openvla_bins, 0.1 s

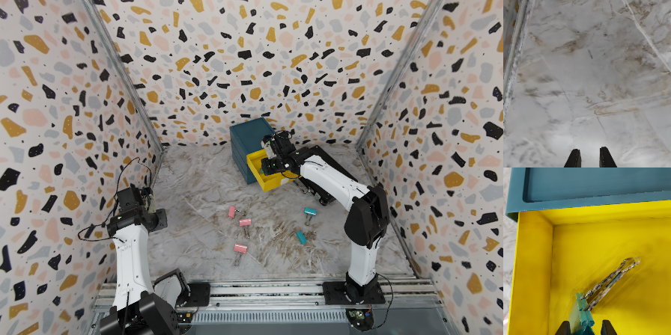R 60 -3 866, -36 10 93, 90 -23 38, 20. L -346 197 765, -12 23 97, 96 -21 17, 12. Camera 877, -1 -64 -77

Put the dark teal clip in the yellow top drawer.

128 128 128 128 128 128 103 128 128 128 128 128 128 30
